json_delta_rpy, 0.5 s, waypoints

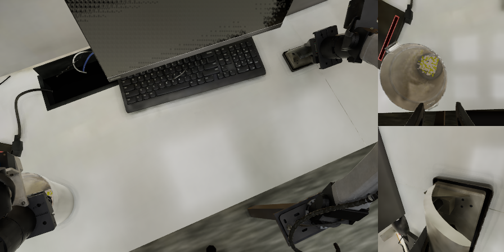R 416 -511 44, 53 -1 -85, -85 3 -53, 25. L 263 258 206, 36 4 -93, -8 -99 -8, 40. Camera 142 -8 761, 26 -11 -96, -39 -92 0

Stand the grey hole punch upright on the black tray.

{"right": {"position": {"x": -5.0, "y": 2.8, "z": -8.6}, "rotation": {"roll": 0.2, "pitch": 0.6, "yaw": -0.4}, "grip": 0.21}, "left": {"position": {"x": -0.1, "y": 0.0, "z": 0.2}, "rotation": {"roll": 0.0, "pitch": -0.1, "yaw": -0.1}}}
